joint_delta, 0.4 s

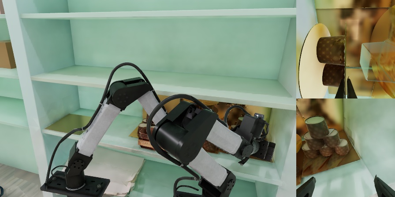R joints -42 46 10 12 -13 -6, 240 -393 119, 82 -42 -40, -45 -89 1, 92. L joints -60 125 67 57 -48 90, 377 -176 162, 98 -21 0, 0 1 -100, 3. Camera -522 -154 553, 92 21 -34, 23 -97 0

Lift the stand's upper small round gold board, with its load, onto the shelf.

L487463444522522498497
